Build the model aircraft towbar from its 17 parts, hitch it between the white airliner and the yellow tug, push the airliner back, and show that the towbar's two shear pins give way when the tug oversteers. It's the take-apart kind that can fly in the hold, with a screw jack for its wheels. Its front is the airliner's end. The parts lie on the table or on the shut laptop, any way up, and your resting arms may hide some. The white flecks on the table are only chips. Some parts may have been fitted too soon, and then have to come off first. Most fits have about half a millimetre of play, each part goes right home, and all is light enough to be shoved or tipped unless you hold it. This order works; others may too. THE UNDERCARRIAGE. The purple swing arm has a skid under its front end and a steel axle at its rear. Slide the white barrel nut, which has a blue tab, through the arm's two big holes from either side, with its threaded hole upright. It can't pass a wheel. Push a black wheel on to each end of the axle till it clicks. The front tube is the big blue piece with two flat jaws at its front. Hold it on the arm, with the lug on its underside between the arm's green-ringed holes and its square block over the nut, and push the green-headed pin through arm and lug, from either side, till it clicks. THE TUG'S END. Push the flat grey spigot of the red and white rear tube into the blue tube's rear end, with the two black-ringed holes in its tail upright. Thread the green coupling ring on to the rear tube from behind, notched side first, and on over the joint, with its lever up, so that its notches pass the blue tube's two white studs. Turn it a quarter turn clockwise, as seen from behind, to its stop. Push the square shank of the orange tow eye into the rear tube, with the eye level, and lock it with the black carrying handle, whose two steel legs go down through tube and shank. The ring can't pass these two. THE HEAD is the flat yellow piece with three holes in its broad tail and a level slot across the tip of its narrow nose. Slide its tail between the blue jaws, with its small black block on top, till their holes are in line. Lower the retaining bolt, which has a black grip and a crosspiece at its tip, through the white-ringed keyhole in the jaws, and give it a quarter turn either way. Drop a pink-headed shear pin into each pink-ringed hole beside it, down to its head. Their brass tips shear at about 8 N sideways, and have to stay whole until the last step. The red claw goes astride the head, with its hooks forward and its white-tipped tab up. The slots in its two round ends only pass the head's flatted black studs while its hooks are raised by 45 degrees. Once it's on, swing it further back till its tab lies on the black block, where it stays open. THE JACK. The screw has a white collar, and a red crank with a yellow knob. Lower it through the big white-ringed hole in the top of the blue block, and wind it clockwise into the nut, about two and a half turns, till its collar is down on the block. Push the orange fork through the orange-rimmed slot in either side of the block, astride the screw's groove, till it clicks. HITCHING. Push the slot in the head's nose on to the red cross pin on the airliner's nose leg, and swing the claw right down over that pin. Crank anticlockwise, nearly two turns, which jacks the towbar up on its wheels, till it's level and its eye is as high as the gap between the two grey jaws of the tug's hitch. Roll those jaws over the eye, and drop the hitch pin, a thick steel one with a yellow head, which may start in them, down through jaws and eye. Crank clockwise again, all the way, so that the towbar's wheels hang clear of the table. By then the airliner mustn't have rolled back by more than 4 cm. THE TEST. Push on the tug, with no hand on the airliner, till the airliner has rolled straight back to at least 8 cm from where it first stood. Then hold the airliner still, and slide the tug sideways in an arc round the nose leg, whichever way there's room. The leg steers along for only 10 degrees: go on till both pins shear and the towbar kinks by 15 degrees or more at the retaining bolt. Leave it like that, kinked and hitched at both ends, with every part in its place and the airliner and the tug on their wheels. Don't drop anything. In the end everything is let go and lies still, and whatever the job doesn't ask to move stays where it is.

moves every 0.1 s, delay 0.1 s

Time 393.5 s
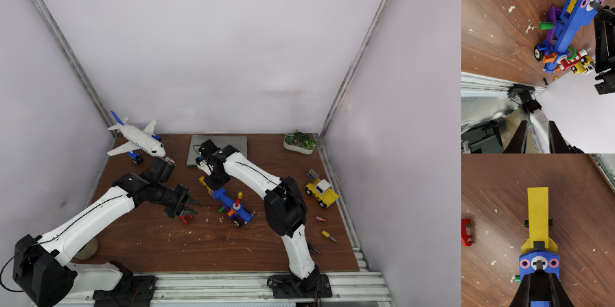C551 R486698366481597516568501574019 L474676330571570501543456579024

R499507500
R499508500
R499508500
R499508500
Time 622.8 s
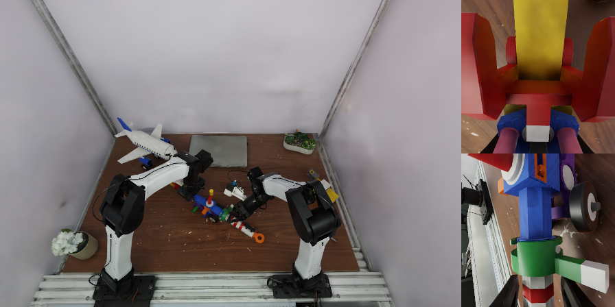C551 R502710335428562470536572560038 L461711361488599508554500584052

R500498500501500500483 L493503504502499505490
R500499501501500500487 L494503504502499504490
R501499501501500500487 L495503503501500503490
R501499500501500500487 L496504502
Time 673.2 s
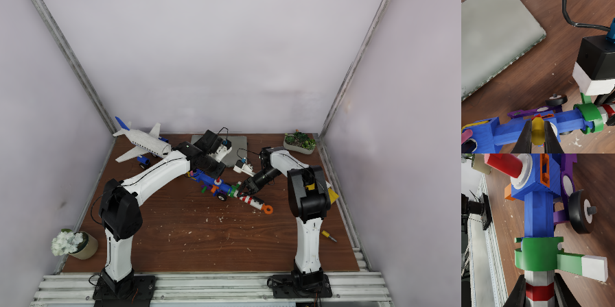C551 R510703358426561472534570563027 L490687378533586538576500435014

L475502491
L477503484
L482503479
L489503475
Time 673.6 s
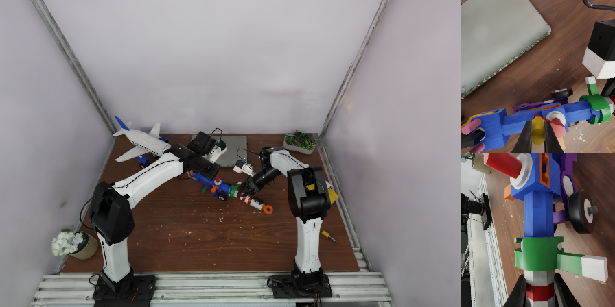C551 R510703358426561472534570563027 L485687376533586539577500436014

L494503473
L500503474
L505503477
L508503480
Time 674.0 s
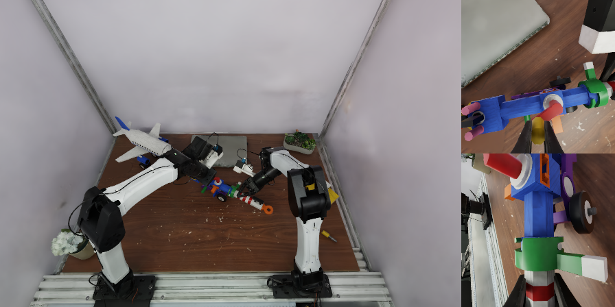C551 R511703358426561472534570562027 L482686369532586539577501436014

L507503485
L508503487
L509503489
L510503489
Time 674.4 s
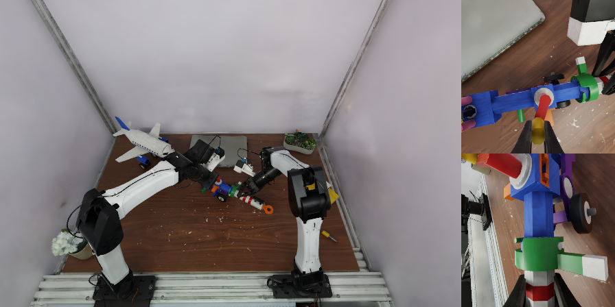C551 R511703358426561472534570562027 L484686367532587539576501436014

L511503491
L509502493
L505503497
L502503498
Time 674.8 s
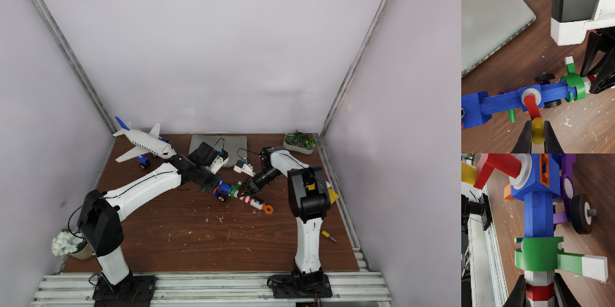C551 R511703358426561472534570562027 L487686364533586538576500434014

L501503499
L500503499
L500503499
L500503499
L500503499
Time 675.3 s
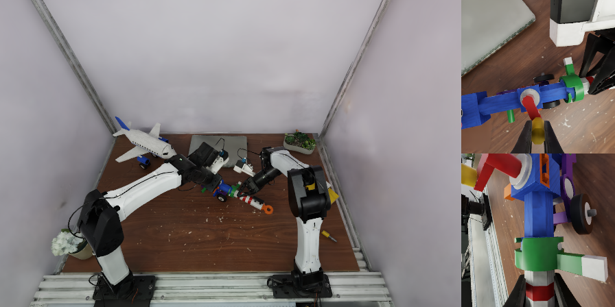C551 R511703358426561472534570562027 L488686364533586538576499435014

L500503499
L500503499
L499504499
L499503499
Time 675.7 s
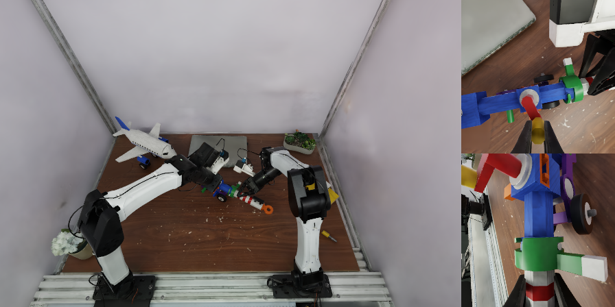C551 R510703358425561472534570562027 L488686364533586538576499435014

L499503499
L498503500
L498503500
L498503499
L498503499
L498503499
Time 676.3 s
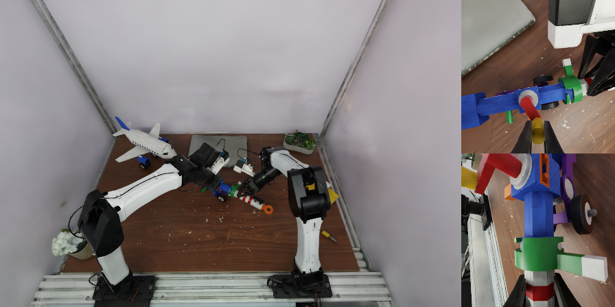C551 R510703358426561472534570563027 L488686364534586539576499435014

L498502499
L498502499
L498502499
L498502499
L498502499
L499502499
L499502498
L499502499
L505502499
L512502500
L518501504
L522501508
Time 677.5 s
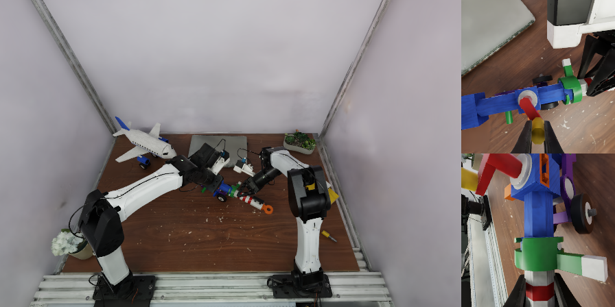C551 R510703358426561472534570563027 L489686364533586539576500435014

L519501514
L514501518
L508501521
L505501523
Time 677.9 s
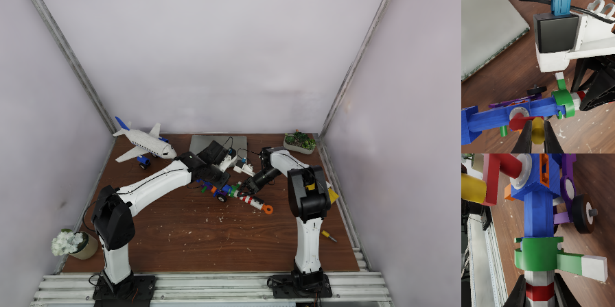C551 R510703358426561472534570563028 L495687367533586538576500435014

L498501523
L493501523
L487501520
L484502517
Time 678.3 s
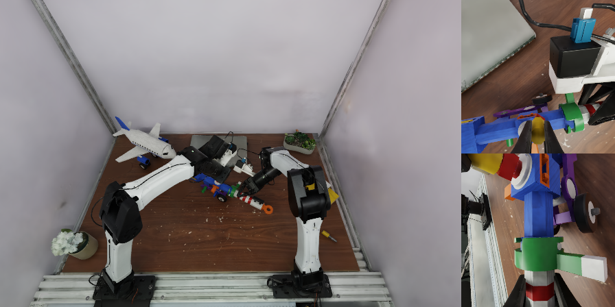C551 R510703358426561472534570563028 L495686374533586539577499436014

L481502512
L479503507
L479503500
L478502494
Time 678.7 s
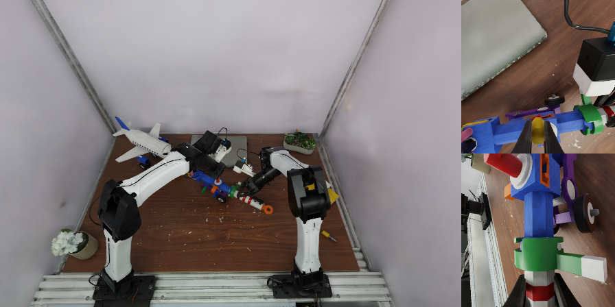C551 R510703358426561472534570563028 L490687378533586539577499437014

L480501487
L484501482498502501500
L489501478498502501500
L494501476498502501500
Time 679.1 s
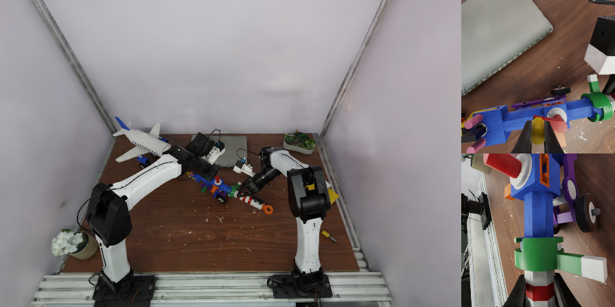C551 R510703358426561472534570563028 L484687375532586540578500437014

L499501475
L505501475
L512501477
L517500479
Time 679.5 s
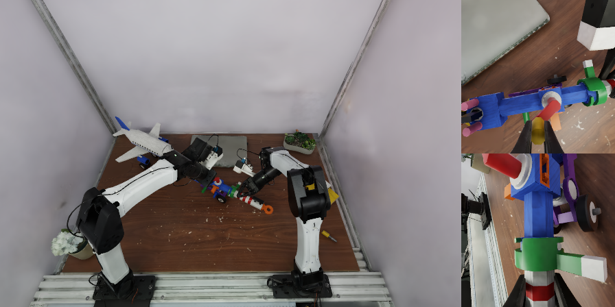C551 R510703358426561472534570563028 L482687369531586540577501436014

L521500485
L523499489
L523499498
L523498506
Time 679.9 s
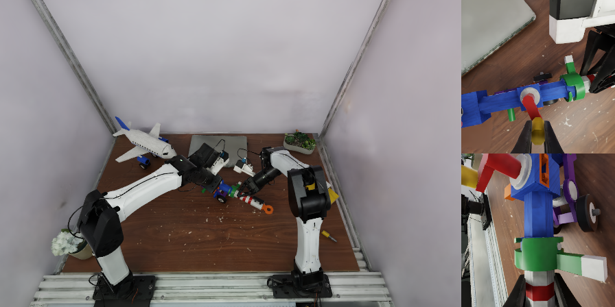C551 R511703358426561472534570562028 L488687363532586538576501435014

L520499511
L515499514
L510500513
L506500509
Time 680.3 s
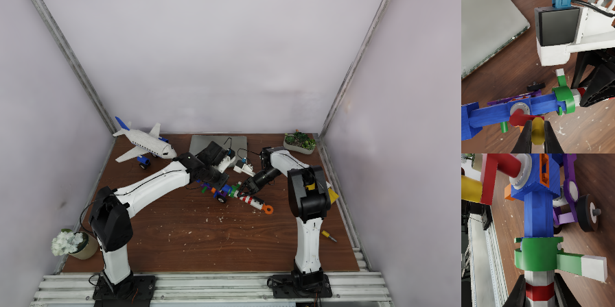C551 R511703358426561472534570562028 L494686366533586538576499435014

L504500509
L503500509
L504500512
L504500513
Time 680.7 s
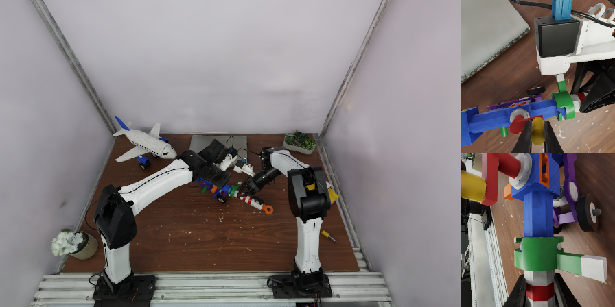C551 R511703358426561472534570562028 L495686367533587538576500435014

L503500513
L502500511
L502500509
L502500507
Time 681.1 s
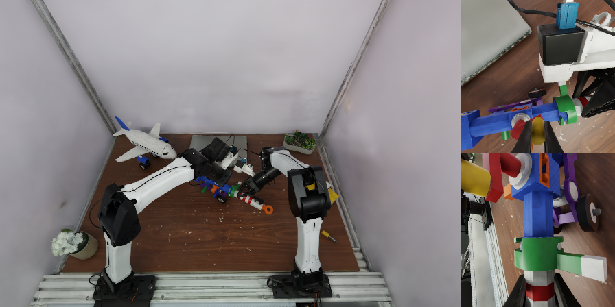C551 R511703358425560472534571562028 L496686369532587538576500435014

L501500507
L501500507
L502500507
L501500507
L501500505
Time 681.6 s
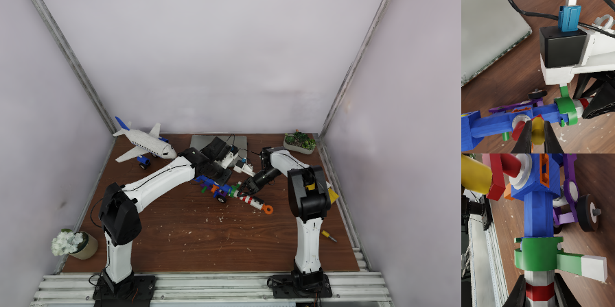C551 R510703358425560472534571562028 L496686370532587538576500436014

L501500503
hold
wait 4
R501500500 L499500506
R501499500 L497500510
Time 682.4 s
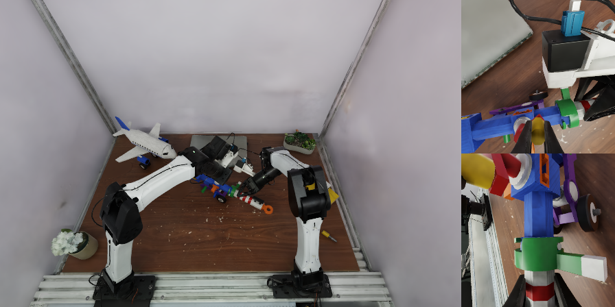C551 R510703358425560472534571562028 L496686371532587538576500435014

L496500513
L497500509
R501499500 L496500506
L494500506
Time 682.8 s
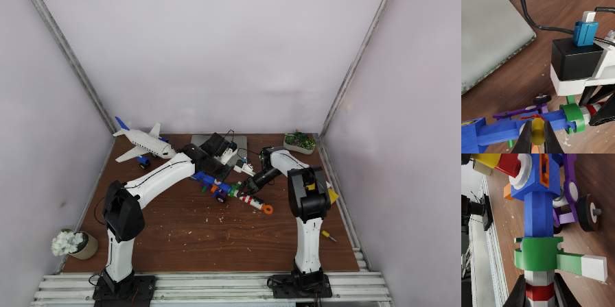C551 R510702358425560472534571562028 L496686374533587538576499435014

R501498500 L492500507
R501498500 L490500509
R501498500 L490500509
R501498500 L492500506
